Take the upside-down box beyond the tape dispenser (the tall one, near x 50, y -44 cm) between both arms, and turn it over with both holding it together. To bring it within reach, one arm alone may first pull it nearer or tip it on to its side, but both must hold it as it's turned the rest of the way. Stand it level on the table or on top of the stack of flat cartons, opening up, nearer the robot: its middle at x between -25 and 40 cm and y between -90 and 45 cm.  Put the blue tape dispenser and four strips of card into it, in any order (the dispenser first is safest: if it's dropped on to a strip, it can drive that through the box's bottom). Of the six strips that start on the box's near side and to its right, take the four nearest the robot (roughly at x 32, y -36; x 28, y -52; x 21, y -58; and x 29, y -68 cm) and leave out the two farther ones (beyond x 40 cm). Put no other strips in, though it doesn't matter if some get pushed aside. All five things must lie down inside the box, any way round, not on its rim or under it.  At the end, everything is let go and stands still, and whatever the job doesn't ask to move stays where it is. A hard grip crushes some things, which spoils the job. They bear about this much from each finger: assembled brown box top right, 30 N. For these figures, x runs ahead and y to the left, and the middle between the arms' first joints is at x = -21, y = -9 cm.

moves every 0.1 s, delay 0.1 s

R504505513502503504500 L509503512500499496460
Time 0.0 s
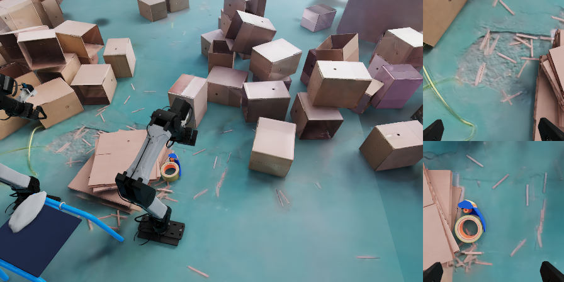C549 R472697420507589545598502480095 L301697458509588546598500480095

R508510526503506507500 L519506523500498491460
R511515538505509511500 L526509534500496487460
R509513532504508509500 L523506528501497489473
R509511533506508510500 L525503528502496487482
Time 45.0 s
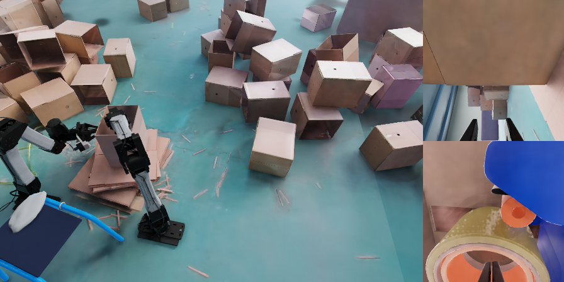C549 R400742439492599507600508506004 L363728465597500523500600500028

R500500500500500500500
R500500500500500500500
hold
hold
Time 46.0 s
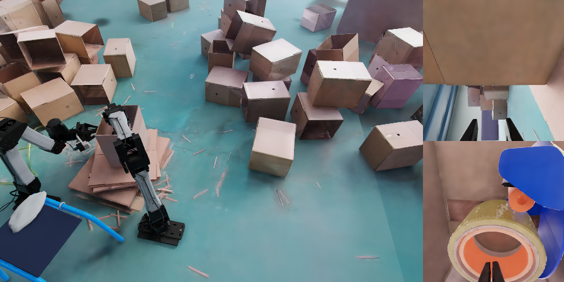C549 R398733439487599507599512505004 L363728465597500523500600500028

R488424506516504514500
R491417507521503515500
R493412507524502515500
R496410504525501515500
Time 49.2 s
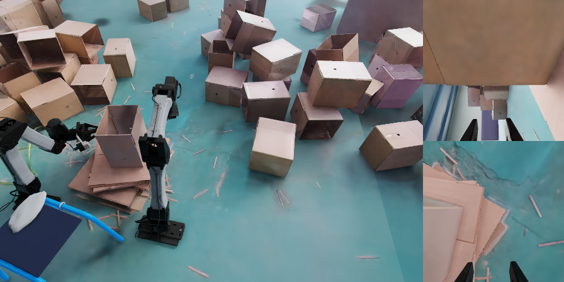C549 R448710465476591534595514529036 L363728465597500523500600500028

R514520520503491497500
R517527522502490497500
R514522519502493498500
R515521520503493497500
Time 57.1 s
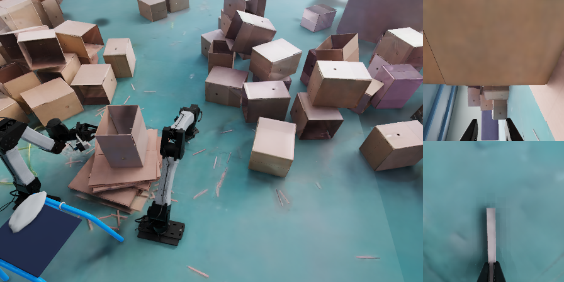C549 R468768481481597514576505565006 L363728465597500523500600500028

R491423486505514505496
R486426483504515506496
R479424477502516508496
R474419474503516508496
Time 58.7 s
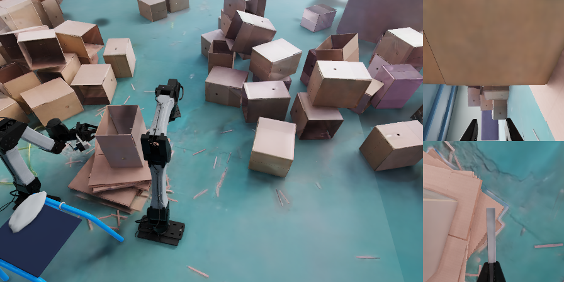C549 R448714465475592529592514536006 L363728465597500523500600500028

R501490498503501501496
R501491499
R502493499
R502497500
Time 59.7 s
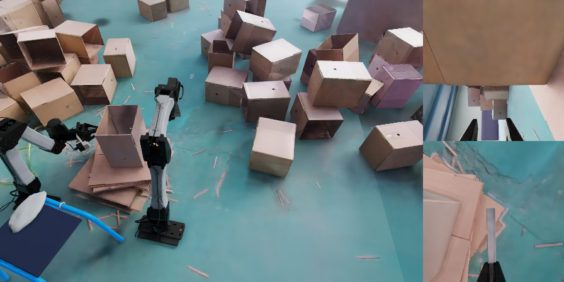C549 R448711464474591532593514535006 L363728465597500523500600500028

hold
hold
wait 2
R487483492501503503496
R473465485503506506496
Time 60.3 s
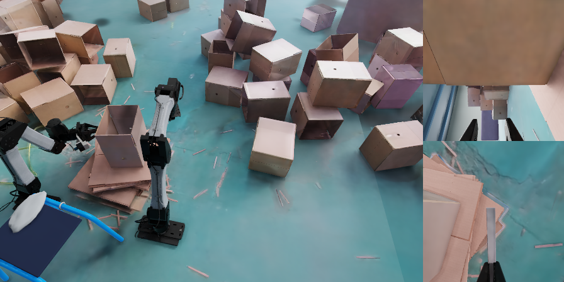C549 R448711464474591532593514535006 L363728465597500523500600500028

R461449477505509509496
R451438472508509511496
R447438469507509512496
R448445469505510513496
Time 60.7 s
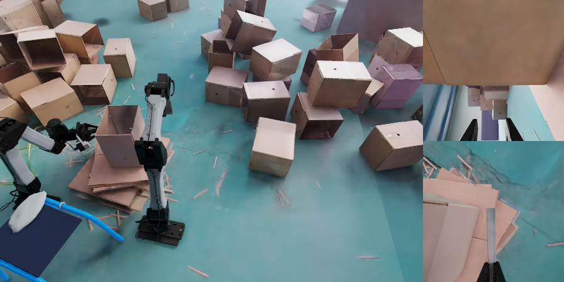C549 R438698459471587540594517530006 L363728465597500523500600500028

R452461474502509512496
R456475478499509511496
R460481481498508510496
R474489489498507506496
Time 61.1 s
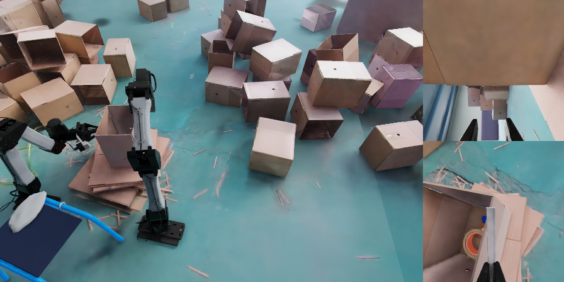C549 R422684451464581547593527526006 L363728465597500523500600500028

R474490491498507505496
R470489491499507505496
R461487488500506506496
R471490491500505505496
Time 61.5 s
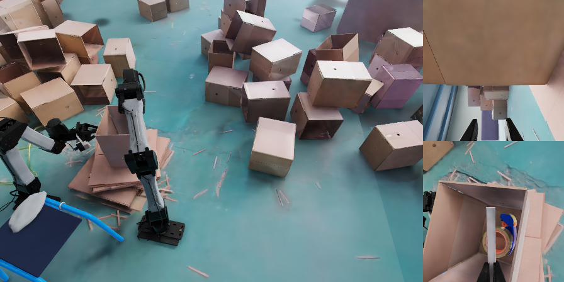C549 R412682447460580545592533522006 L363728465597500523500600500028

R472491493501506505496
R470493495501506505496
R461495493500505506496
R468496496500504505496
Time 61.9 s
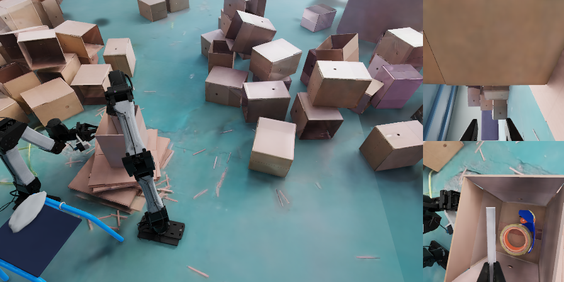C549 R401680442457578545590539519006 L363728465597500523500600500028

R477510503496505502496
R483524509492505499496
R482534511490504498496
R484545509487502495496
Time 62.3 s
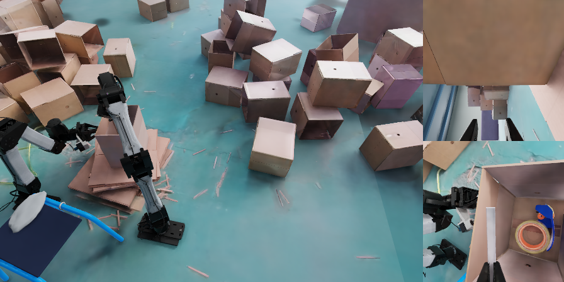C549 R394682440455579542589543516006 L363728465597500523500600500028

R489552507486502493496
R494554504486501492496
R495539504490501494496
R495538502490501493496
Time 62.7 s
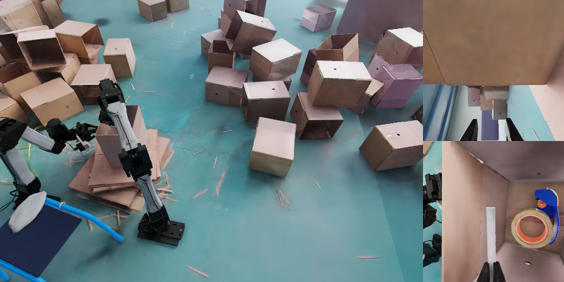C549 R393696440460587529592539508006 L363728465597500523500600500028

R496539501489501493496
R498550498486501491496
R498543499488501492496
R499544497488501492496
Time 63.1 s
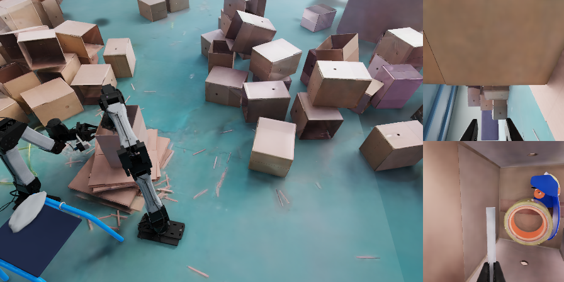C549 R393706439465592520594535503006 L363728465597500523500600500028

R500543495488501492496
R501546492486502492496
R500537495489502493496
R499534498491501494496
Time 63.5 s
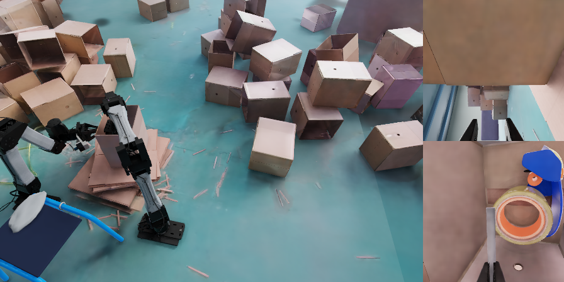C549 R394717436471595508595530497006 L363728465597500523500600500028

R499530499493500494496
R500530499493500494496
R500529499493500494496
R500526500494500495496
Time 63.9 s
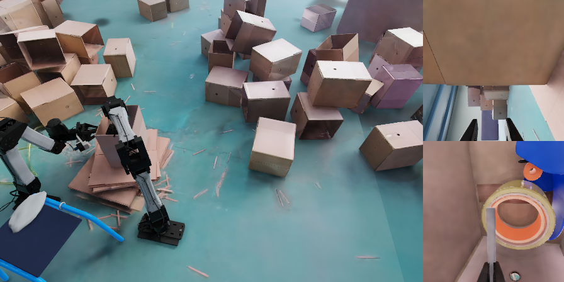C549 R395723435474596503596527495006 L363728465597500523500600500028

R499523501496500495496
R499521501497500495496
R499521502498499495496
R499522502498499495496
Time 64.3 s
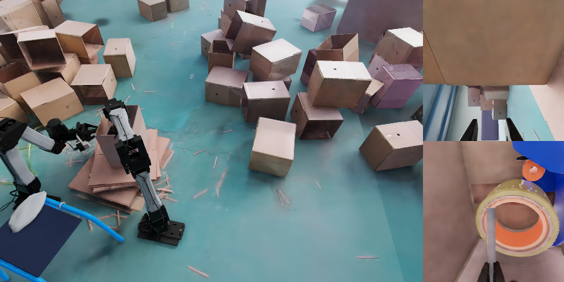C549 R395727435475597501597525494006 L363728465597500523500600500028

R499522502498499495496
R499518501498499496515
R499515501498499496515
R499513501498499496512
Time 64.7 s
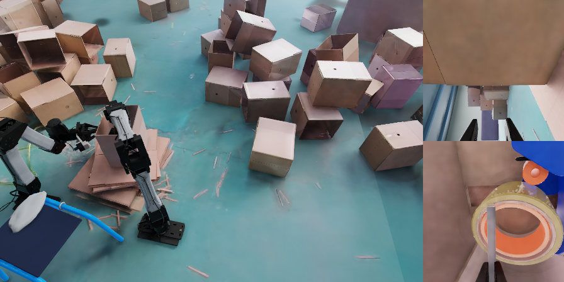C549 R395730435475597501597525494013 L363728465597500523500600500028

R499512500498499496500
R500512499498499495500
R500512499497499495500
R500511499497499496500
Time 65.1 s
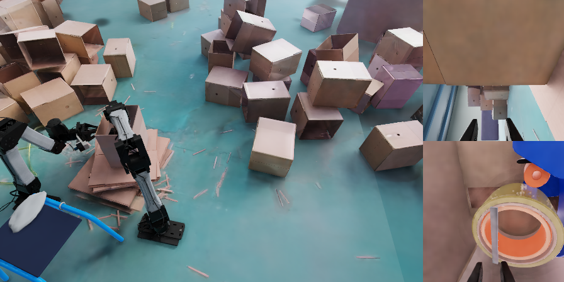C549 R395730436476597501597524494019 L363728465597500523500600500028

R501507499498500497500
R501501499
R501498499
R500497499
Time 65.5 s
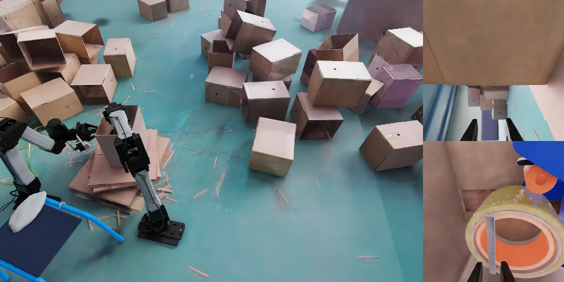C549 R395733436479598499598521495019 L363728465597500523500600500028

R500497499
R500497500
R500497500
R500497500
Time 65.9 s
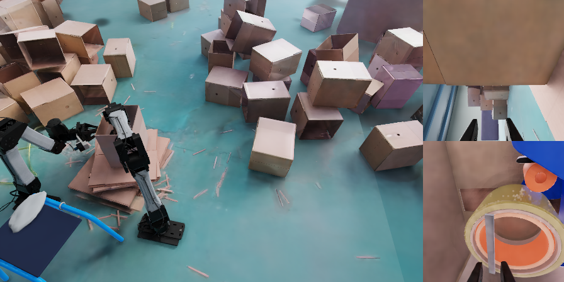C549 R395733436479598498598521494019 L363728465597500523500600500028

R499497500
R499497501
R499497501
R500498501
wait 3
R500481504505500501500
R499462508510500501500
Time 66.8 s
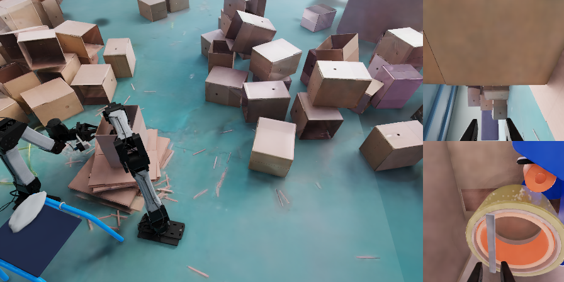C549 R395733436479598499598521494019 L363728465597500523500600500028

R497442514517500504500
R496432516521500506500
R498429512522500508500
R499428511523500509500
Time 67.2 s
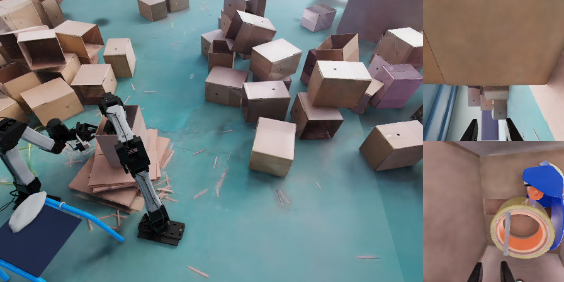C549 R393713442472594518596528499019 L363728465597500523500600500028

R503428505522500510500
R505428501522501510500
R514434488519502509500
R523439477517503507500
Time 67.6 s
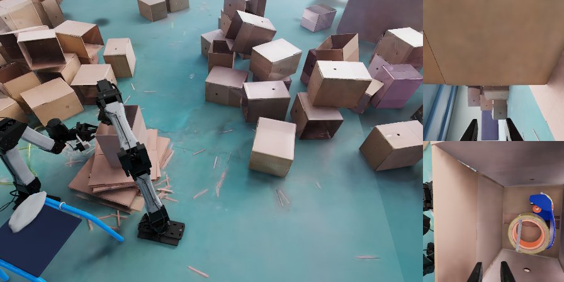C549 R393693442464586537593537505019 L363728465597500523500600500028

R535460481511507504500
R543479491506511501500
R548499502500514498500
R533510508498511497500
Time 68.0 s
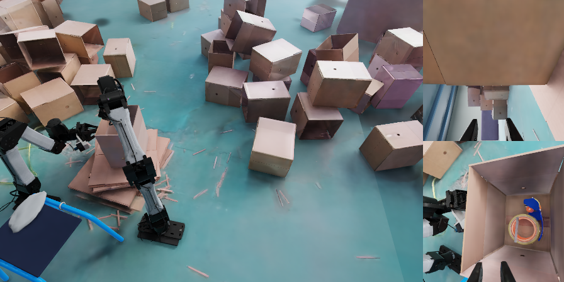C549 R403678435462578550591541506019 L363728465597500523500600500028

R531514511496510496517
R534514512496510497517
R543513514496512497509
R534512512497509498500
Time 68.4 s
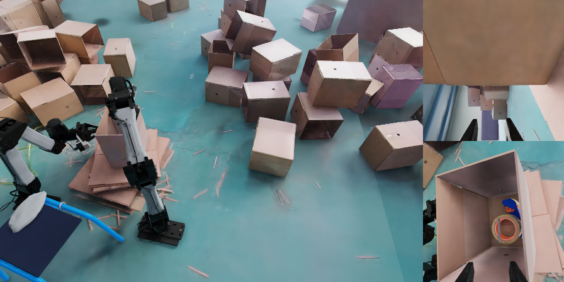C549 R416682438472581551592538490036 L363728465597500523500600500028

R530514510496507498500
R531517511496507498500
R537521513494509497500
R530518511495507498500
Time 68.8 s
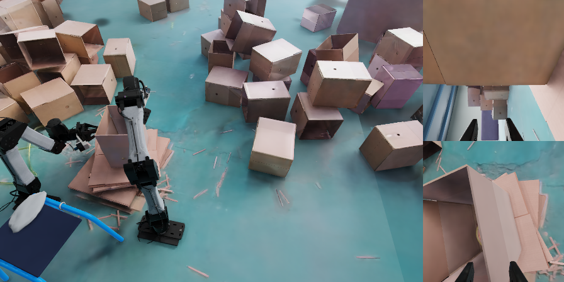C549 R425685440478584549591536480036 L363728465597500523500600500028

R526520512495506498500
R527528515493506498500
R533534518491508498500
R526528518493506498500
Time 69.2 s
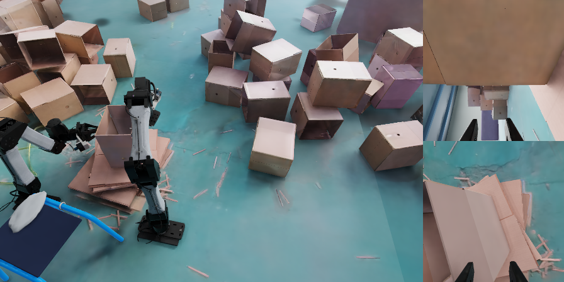C549 R435690441484587546589533469036 L363728465597500523500600500028

R524529519494505499500
R526531519494505499500
R532536520493507499500
R526530519494506499500
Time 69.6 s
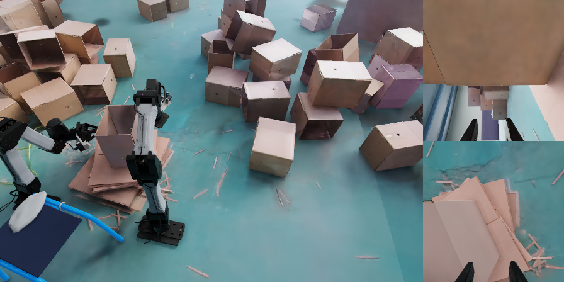C549 R443697444488591540586529459036 L363728465597500523500600500028

R524532519494505499500
R525533519494505499500
R531538520493507499500
R525533517494506499500
